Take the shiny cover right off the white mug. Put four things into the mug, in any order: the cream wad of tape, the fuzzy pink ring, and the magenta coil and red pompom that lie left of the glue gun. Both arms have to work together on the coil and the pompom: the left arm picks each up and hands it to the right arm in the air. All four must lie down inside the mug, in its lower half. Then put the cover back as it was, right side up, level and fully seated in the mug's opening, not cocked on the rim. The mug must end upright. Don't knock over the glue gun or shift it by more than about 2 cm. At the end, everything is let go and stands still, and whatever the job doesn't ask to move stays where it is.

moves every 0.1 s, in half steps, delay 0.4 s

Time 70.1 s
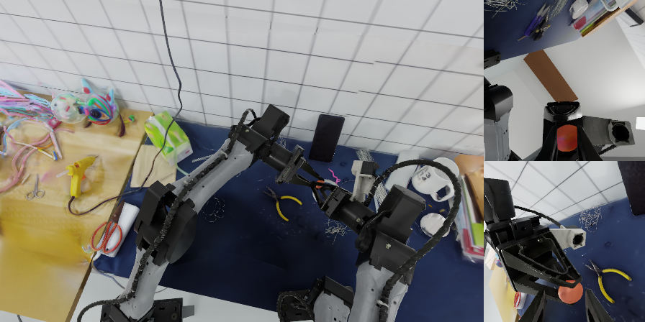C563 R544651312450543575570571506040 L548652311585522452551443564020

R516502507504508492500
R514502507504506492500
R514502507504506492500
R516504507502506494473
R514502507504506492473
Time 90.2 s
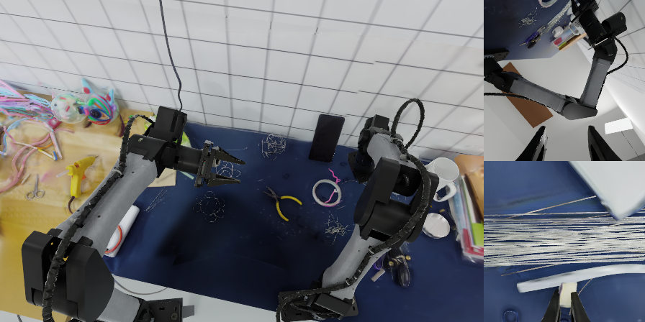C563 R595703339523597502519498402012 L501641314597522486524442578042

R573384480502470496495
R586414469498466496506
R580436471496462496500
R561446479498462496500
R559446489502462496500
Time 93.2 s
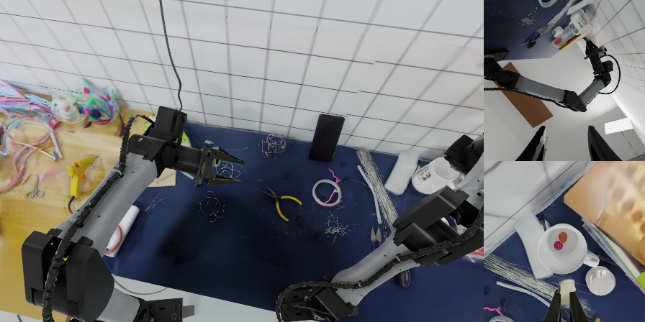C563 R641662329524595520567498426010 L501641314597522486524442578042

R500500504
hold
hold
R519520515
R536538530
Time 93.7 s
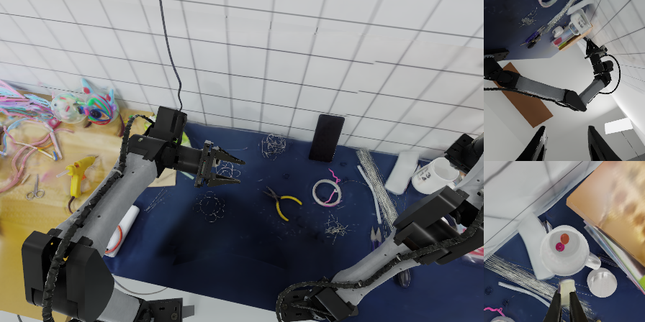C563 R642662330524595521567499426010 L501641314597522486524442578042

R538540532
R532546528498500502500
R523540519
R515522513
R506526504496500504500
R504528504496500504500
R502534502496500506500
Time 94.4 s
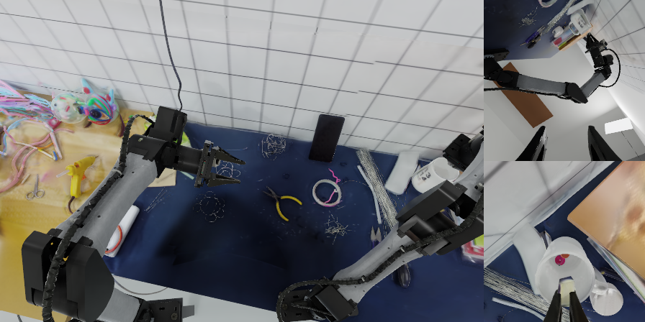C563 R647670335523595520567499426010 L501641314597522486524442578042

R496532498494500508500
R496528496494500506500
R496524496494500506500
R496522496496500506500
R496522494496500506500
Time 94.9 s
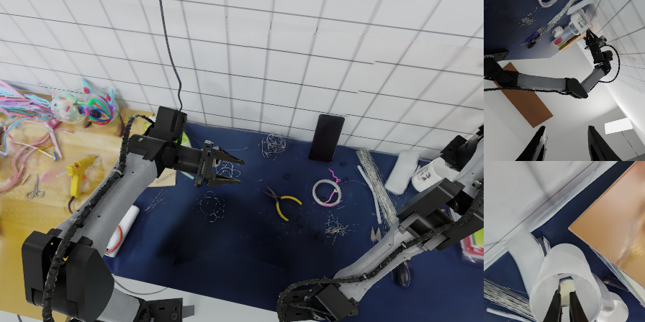C563 R649675337522596519567500426010 L501641314597522486524442578042

R494518496496500504500
R494516496496500504500
R496516496496500504500
R496516494496500504500
R496514494
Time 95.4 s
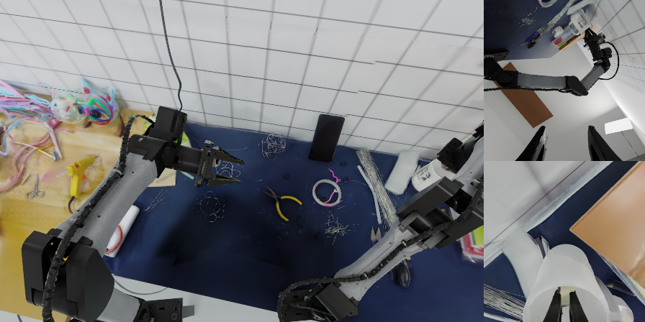C563 R649679337519597517568500426010 L501641314597522486524442578042

R496510496496500504520
R496508496496500502520
R494506496496500502512
R494504494
R496504494
R496504494
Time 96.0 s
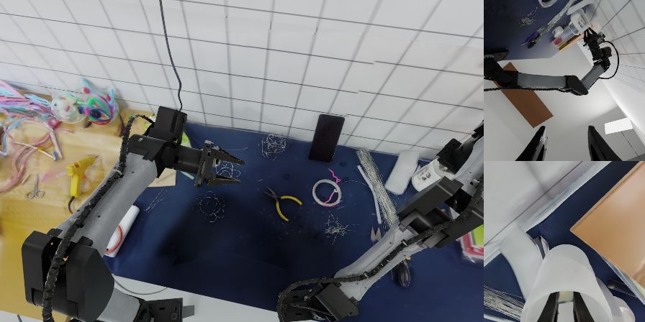C563 R649681337519597517568500426023 L501641314597522486524442578042

R496504494
R498502496
hold
hold
hold
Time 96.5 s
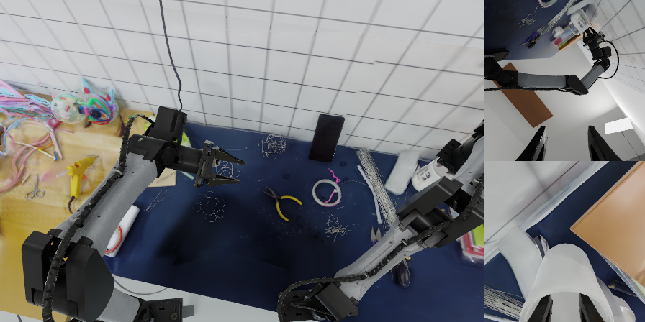C563 R648681337518597516568500426029 L501641314597522486524442578042

R500464500506500494500
R500428500511500489500
R495400476513502491500
R495370454516504493500
R486390429516506495529
R481430413514506499529
R473472410512506503514
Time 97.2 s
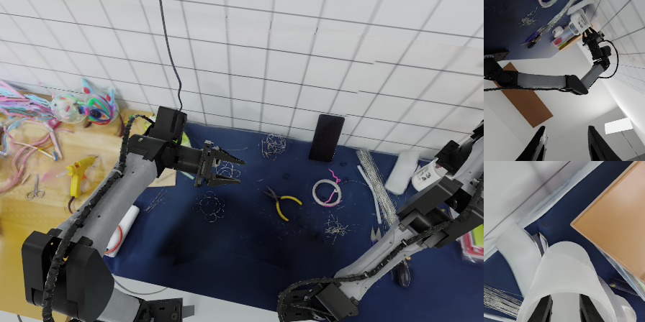C563 R648680336518597516568500426029 L501641314597522486524442578042

R491480455514502499500
R496488468517502491522
R492492465519502485522
R479498447519504483512
R500476468519504481500
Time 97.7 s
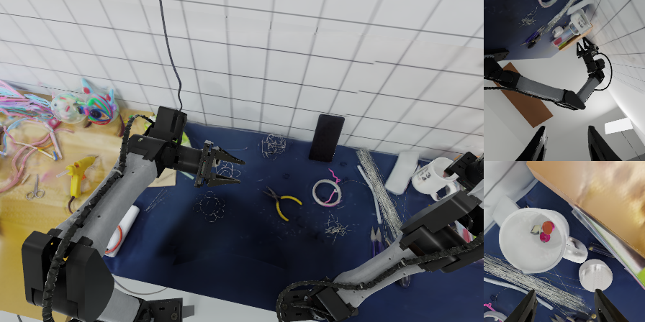C563 R642671318514598517563504423057 L501641314597522486524442578042

R514478473522504471514
R514496473520504467514
R498516458518506469507
R512498473516506471500
R529488488516506469500
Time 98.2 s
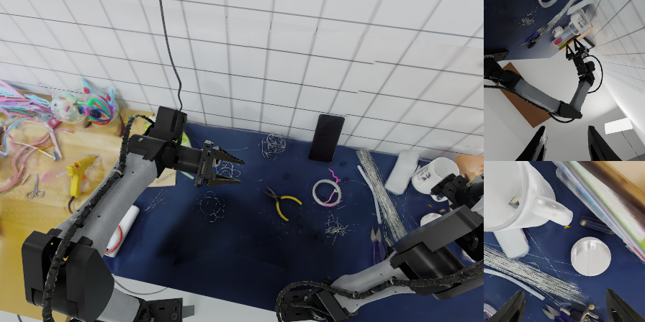C563 R638675308518596520561505421085 L501641314597522486524442578042

R534488494514504469500
R525496489512506473500
R523496487509506477500
R525488491509506477500
R526482496509506478500
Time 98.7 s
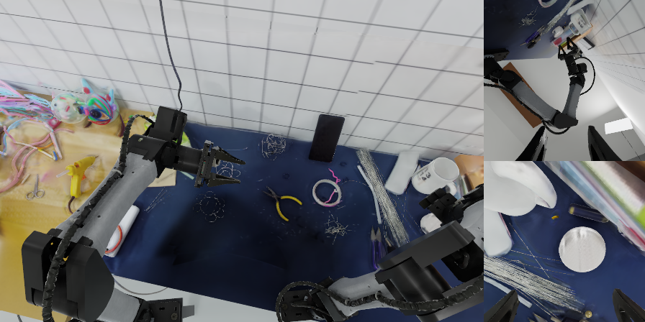C563 R633683300525594523559504419092 L501641314597522486524442578042

R524480495509504478500
R524480495507504480500
R520482493507506480500
R520482493507506482500
R520480495507504484500
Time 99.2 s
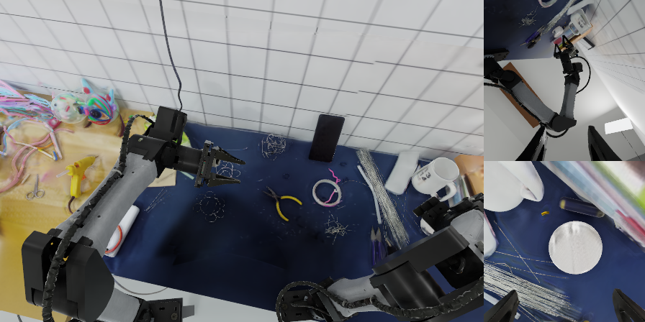C563 R633688296530592523557502418092 L501641314597522486524442578042

R522474499507504484500
R522472503507502484500
R518472503507502486500
R516472503505502488500
R516472503505502488500
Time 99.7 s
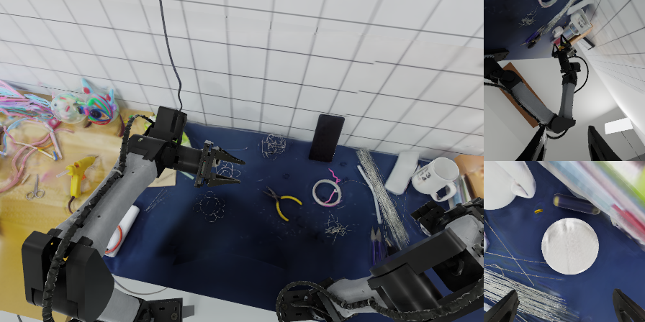C563 R633690295533591523556501417092 L501641314597522486524442578042

R514476503505502490500
R512484501504502492500
R506494500
hold
hold
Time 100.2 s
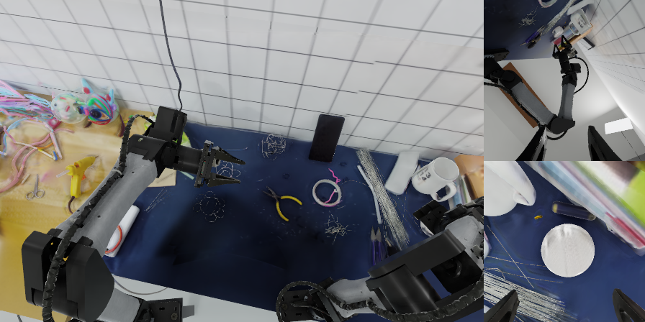C563 R635687295537589525556500417092 L501641314597522486524442578042

hold
hold
R512524507
R521544513
R521546513
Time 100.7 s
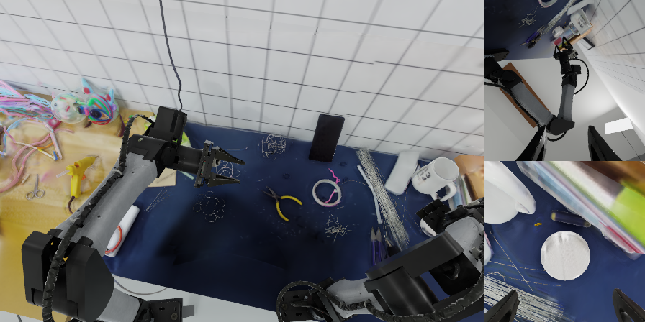C563 R636686295539588526555500417092 L501641314597522486524442578042

R521556513
R521552513
R523548515
R519542513
R517534513
R517526513
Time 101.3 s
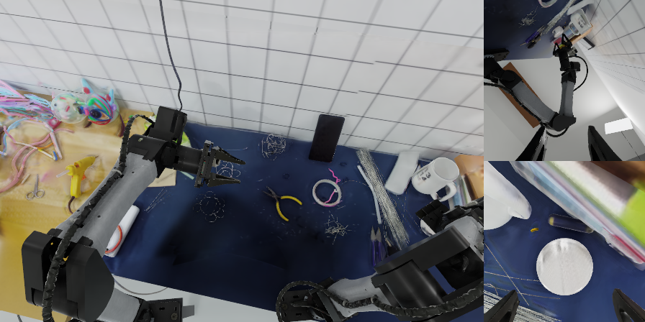C563 R639691297540588526555500417092 L501641314597522486524442578042

R517526513
R515528513
R513520511
R515518511
R517516511
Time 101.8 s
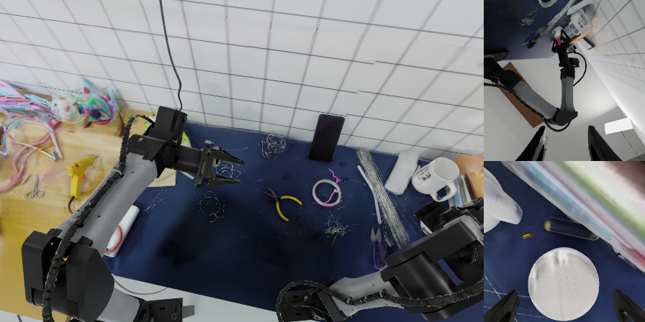C563 R641697298540588526555500417092 L501641314597522486524442578042

R513514511
R512512509
R510506509
R510506509
R508506508
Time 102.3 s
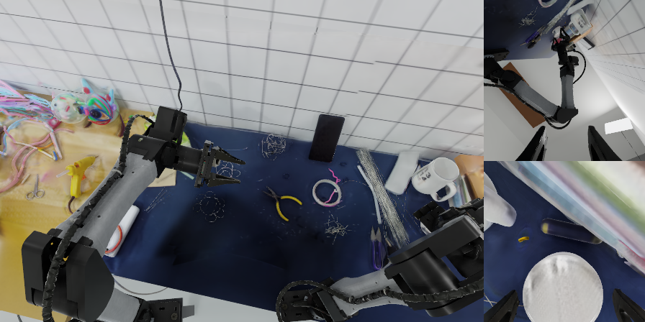C563 R642700298540588526555500417092 L501641314597522486524442578042

R508506506
R510506507500500502468
R508506506500500502468
R504506504500500502483
R496506500498500502493
R496506498498500502493
R496506498498500502493
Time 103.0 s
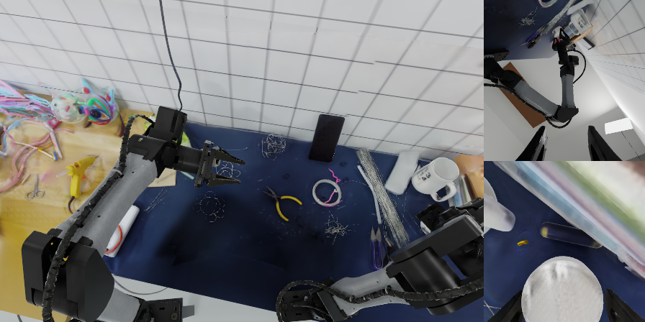C563 R644700299540588526555500417068 L501641314597522486524442578042

R496506498
R496506498
R496506498
R496506498
R496506498
R496506498
R496506498
R496506498
R496506498
R496506498
R496506498
R496470498
R496432498
R488388503496496506490
R485344513498492504490
R489358515502492498490
R475354525500488500490
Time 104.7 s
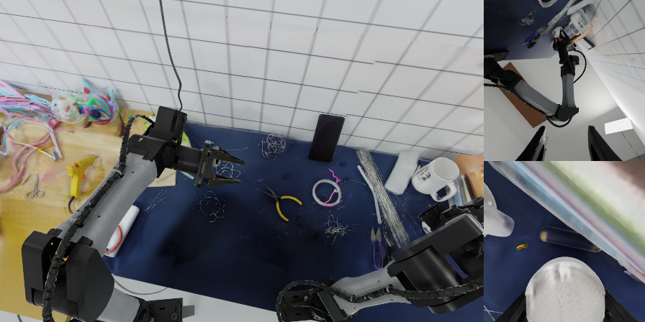C563 R643699299538589524555499416068 L501641314597522486524442578042

R458364530496486508490
R458368566495482510490
R464378596497480510490
R467436586495486514490
R469484558493492518490
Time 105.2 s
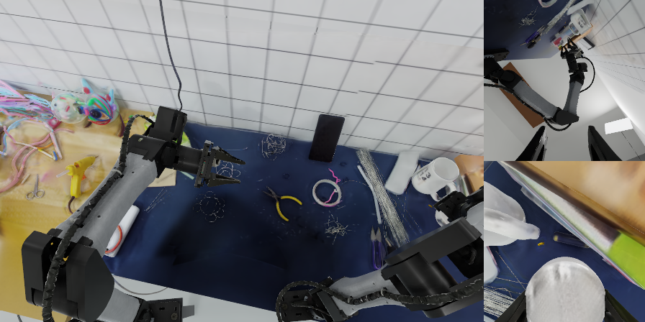C563 R642678303533592521558498418068 L501641314597522486524442578042

R472504526491498516490
R483494519495498510490
R493476520
R495470524504498500490
R495470526506498500490
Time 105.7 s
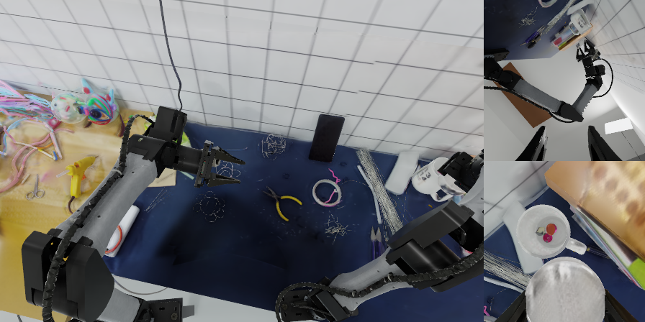C563 R638667320525594521567498426068 L501641314597522486524442578042

R497474524506498500490
R497476522
R497476522
R497474518506498498490
R497474514506498498490
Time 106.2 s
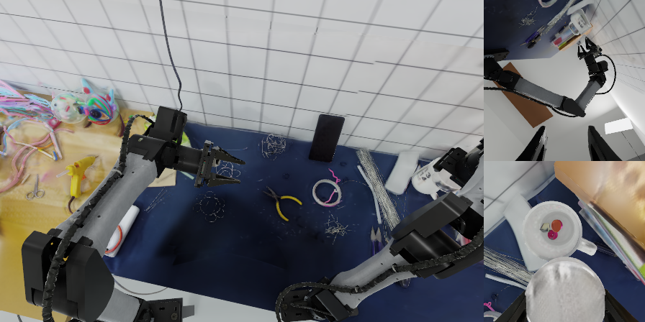C563 R638667323523596518567498426068 L501641314597522486524442578042

R498472508506500498490
R500472506508500496490
R500472506508500496490
R500472506508500496490
R500472506508500496490
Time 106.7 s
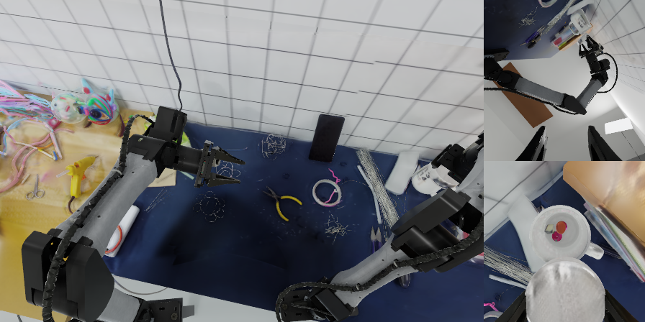C563 R638668326521596517568499427068 L501641314597522486524442578042

R500474506508498496490
R498478504506498496490
R498480502506498496490
R500480502504500496490
R500484502
R500492502
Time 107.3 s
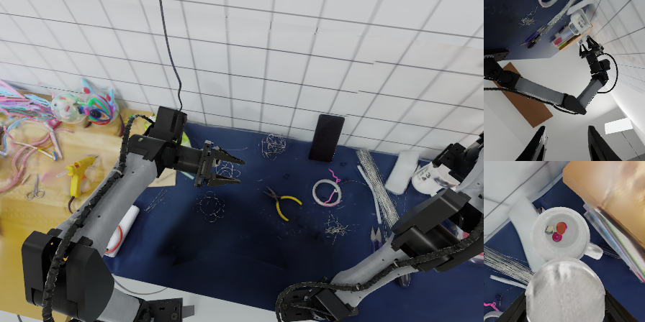C563 R638667326521596518568499426068 L501641314597522486524442578042

hold
hold
hold
R513508515
R522514527
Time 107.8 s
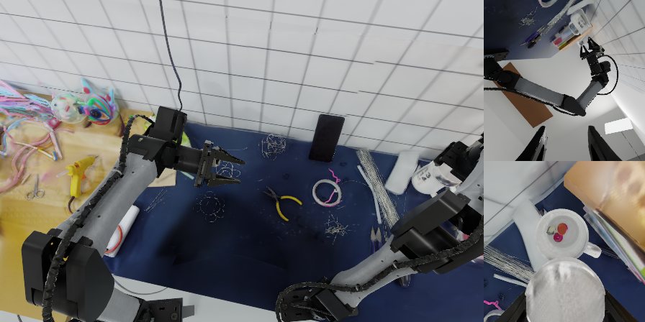C563 R638664326522595520568499426068 L501641314597522486524442578042

R522518527
R523544523496500506490
R517562515491500512490
R519562515491500510490
R515556511491500510490
R512550507491500510490
R512548507492500508490
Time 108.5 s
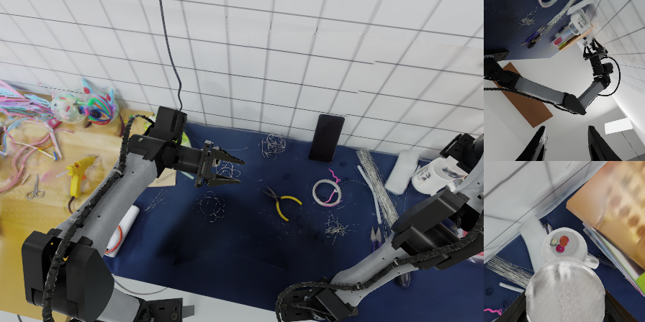C563 R642661330527593524568499427068 L501641314597522486524442578042

R510550507491500510490
R508552504491500510490
R508552504491500510490
R506552502491500510490
R504548500491500510490
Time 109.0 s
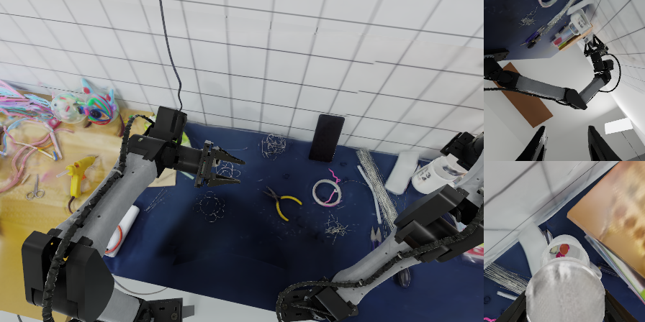C563 R645664333526593524568499427068 L501641314597522486524442578042

R502546498491500510490
R500544498491500510490
R500544496491500510490
R500544496491500510490
R500546496491500510490
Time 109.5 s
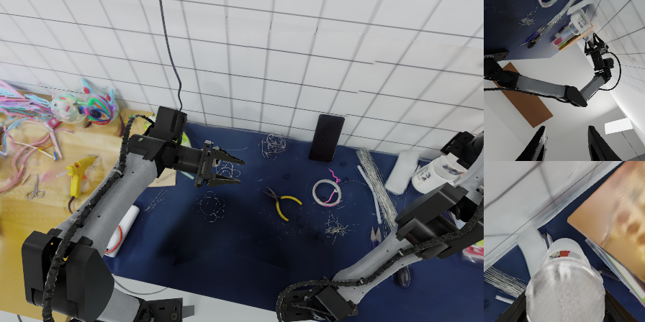C563 R646665335526594523568499427068 L501641314597522486524442578042

R500540496492500508490
R498526496496500506490
R500508496
hold
hold
